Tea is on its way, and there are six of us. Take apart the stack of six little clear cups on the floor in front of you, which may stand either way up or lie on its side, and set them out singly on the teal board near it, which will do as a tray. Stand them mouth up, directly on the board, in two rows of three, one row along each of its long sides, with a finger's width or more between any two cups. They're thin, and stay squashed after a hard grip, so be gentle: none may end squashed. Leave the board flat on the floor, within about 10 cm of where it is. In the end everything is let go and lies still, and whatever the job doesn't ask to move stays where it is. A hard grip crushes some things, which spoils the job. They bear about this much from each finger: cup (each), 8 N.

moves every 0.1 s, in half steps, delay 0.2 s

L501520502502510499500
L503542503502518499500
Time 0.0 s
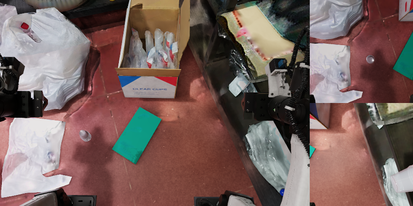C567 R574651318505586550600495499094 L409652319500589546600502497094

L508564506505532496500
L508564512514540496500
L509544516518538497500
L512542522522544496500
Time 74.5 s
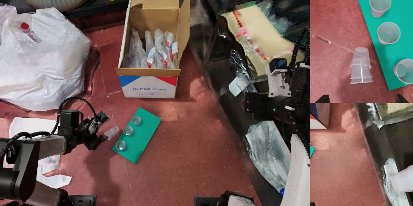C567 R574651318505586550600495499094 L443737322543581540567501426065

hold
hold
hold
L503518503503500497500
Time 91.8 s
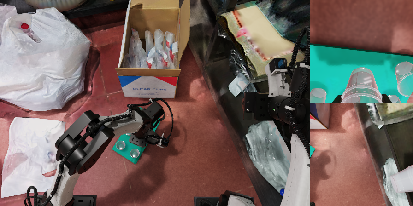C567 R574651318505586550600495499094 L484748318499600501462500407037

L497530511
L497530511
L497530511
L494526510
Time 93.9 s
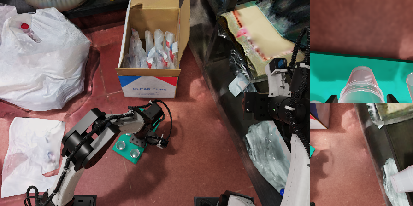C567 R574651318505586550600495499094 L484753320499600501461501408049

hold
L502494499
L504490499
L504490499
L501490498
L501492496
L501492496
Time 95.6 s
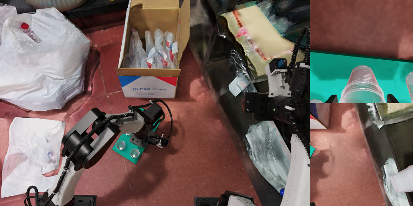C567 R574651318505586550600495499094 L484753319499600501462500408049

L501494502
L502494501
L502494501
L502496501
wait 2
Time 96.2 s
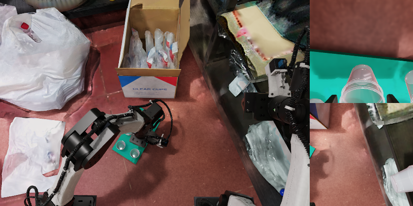C567 R574651318505586550600495499094 L484752320499600501462501408049

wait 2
L501500498500500500495
L503500497500500500495
L503500497500500500495
L503500497500500500495
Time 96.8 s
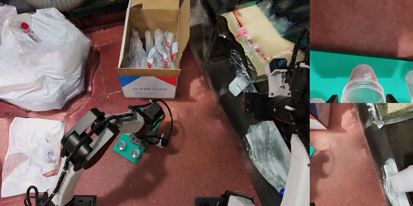C567 R574651318505586550600495499094 L484752320499600501462501408045

L503500497500500500495
L503500497500500500495
L503494497500500500495
L504486499500502500495
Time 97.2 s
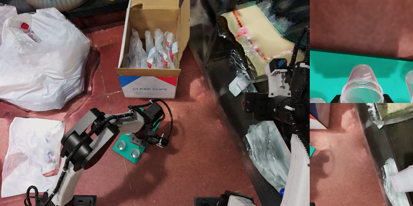C567 R574651318505586550600495499094 L484752320499600501462501408039

L504470499
L504456501
L505442503
L505436503
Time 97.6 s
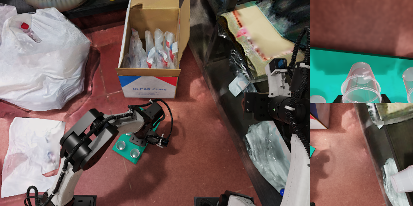C567 R574651318505586550600495499094 L484749319499600501462501408036

L502442499
L499450496
L510472520
L523488548
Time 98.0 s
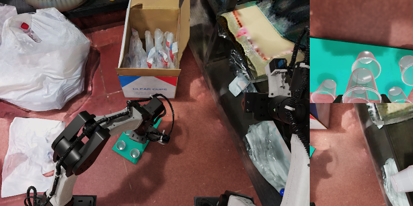C567 R574651318505586550600495499094 L485740321500600503462503408036

L521502546
L516538543493502506500
L498568538487502512500
L502572547487502512500
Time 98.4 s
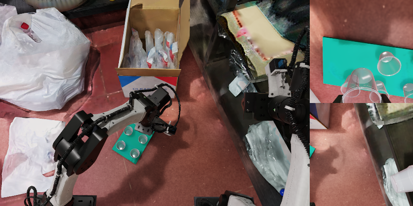C567 R574651318505586550600495499094 L492733328504600507462508408036

L500576537490502509500
L492572517491504506500
L488574503491504506500
L488572503493504506500
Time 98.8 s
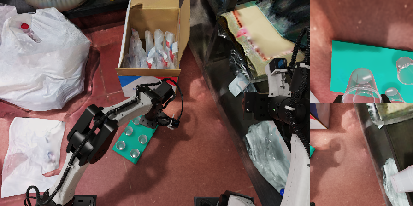C567 R574651318505586550600495499094 L495740335502600504463505407036

L492566508495504504500
L495560512
L500554515
L500554515
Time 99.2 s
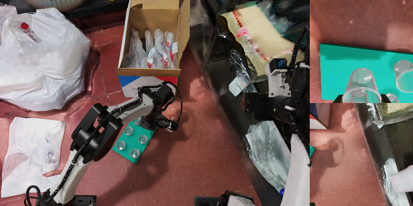C567 R574651318505586550600495499094 L493745334499600501462500407036

L500556515
L500558515
L499554513
L499548513
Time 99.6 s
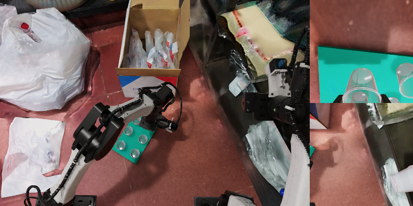C567 R574651318505586550600495499094 L494747334499600501462500407036

L497542513
L497540511
L497540511
L497540511
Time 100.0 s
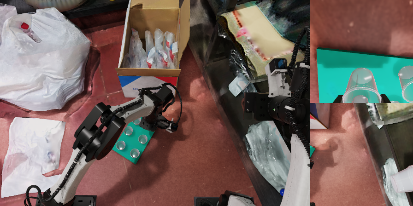C567 R574651318505586550600495499094 L494748334499600501462501408036

L496534507
L500520506
L504504505
L505498503
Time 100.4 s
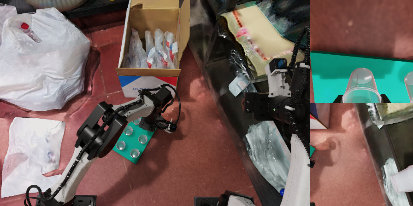C567 R574651318505586550600495499094 L493754335498600500461500408036

hold
hold
hold
hold
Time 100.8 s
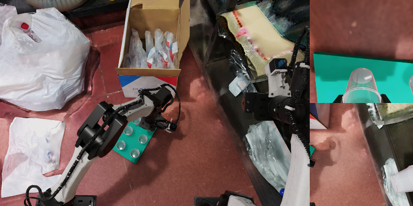C567 R574651318505586550600495499094 L493753336499600501461501408035

hold
hold
L501500498500500500527
L501500498500500500527
L501500498500500500515
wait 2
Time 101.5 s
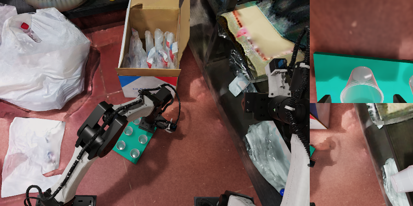C567 R574651318505586550600495499094 L493753336499600501461501408062

hold
L499482498
L499466498
L495432491498498501509
L491400482498498501509
L483364469500498500513
L478344458501498498509
L468352444498498501513
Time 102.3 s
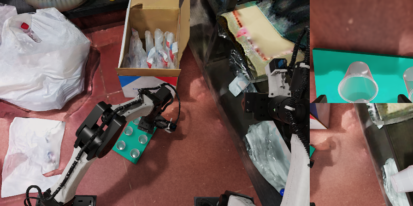C567 R574651318505586550600495499094 L493749335499600501461501408072

L461372434493498504508
L463402433489498507509
L463418433488498509505
L467434441490498509506
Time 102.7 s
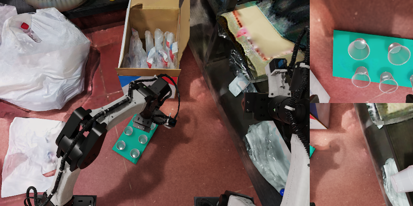C567 R574651318505586550600495499094 L491727333503600506461506408087

L469442446491498506500
L474458457493498506500
L478472465493498506500
L481482470493498504500
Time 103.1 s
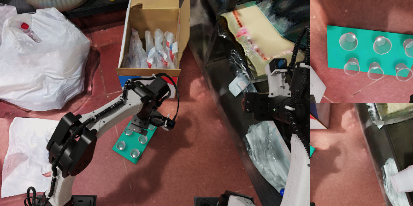C567 R574651318505586550600495499094 L489718328501600504461504408094

L484484473495498504500
L486484473495498504500
L487484475495498504500
L490484478
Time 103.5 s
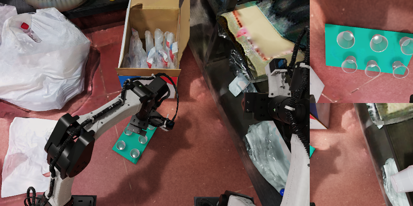C567 R574651318505586550600495499094 L488717327500600503461503408094

L494486487
L495494491
L497500497
hold
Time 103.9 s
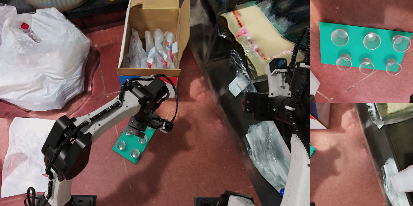C567 R574651318505586550600495499094 L487715324499600501461501408094

hold
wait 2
L491514505500492500495
L482528509500482500495
L467550515502468499489
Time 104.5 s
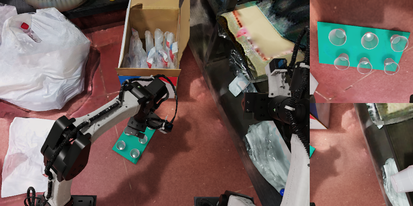C567 R574651318505586550600495499094 L486715324499600500462500408092

L462560529505460496492
L458566543509452494487
L462564550512448492491
L466568551514448492487
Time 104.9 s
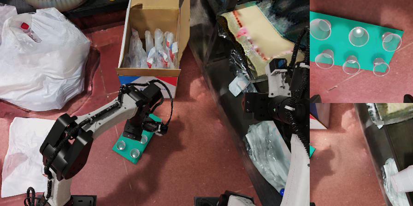C567 R574651318505586550600495499094 L479723321495600496474494404080

L468572550514450492491
L473582547512456492490
L479590543511466495495
L487584537509476495500
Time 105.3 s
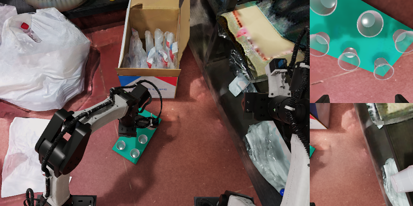C567 R574651318505586550600495499094 L470733325497600498501498400062

L495582528507484496500
L499572525507490496500
L502568524507494496500
L499564521506496498500
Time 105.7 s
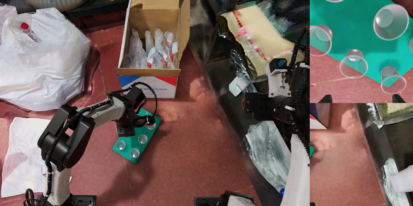C567 R574651318505586550600495499094 L469742327498600499510499400060

L499554519
L498548517
L496546516
L495548514
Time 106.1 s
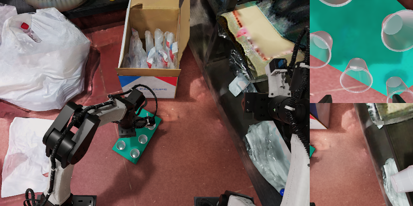C567 R574651318505586550600495499094 L469746328498600500510500401060

L495550512
L495550512
L494546510
L492538510
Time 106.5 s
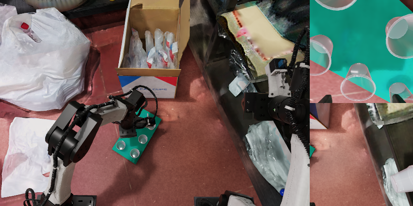C567 R574651318505586550600495499094 L470749328499600500510501401060

L492534510
L492530510
L492530510
L492530508
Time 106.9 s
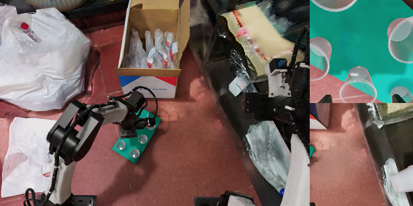C567 R574651318505586550600495499094 L470750328499600501510501401060

L492530508
L494526508
L495516505
L500506506
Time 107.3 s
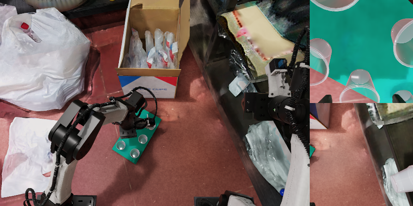C567 R574651318505586550600495499094 L469754328498600500511500401060

L499500504
hold
hold
hold
